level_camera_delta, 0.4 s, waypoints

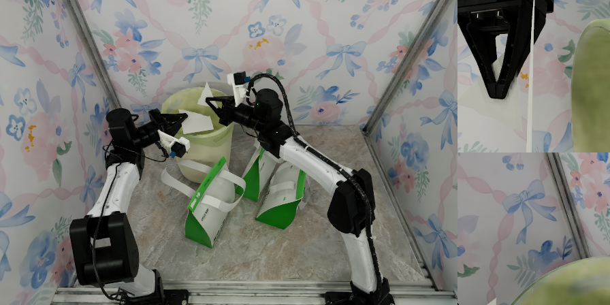R -56 502 616, -89 -8 45, 39 36 85, 0. L -135 530 573, 79 0 61, -3 100 4, 0. Camera 899, 0 77 64, 100 0 0

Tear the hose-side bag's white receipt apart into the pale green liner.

R502513516501503500499 L497506498498500499499
